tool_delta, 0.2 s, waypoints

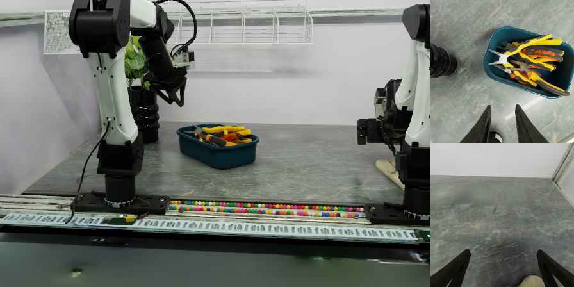R 452 329 1196, 6 43 90, 100 -1 -6, 92. L -107 225 1173, 26 87 41, 81 3 -58, 34. Camera 394, 0 28 96, 100 0 0

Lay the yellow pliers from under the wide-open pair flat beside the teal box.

L501515493493494506499
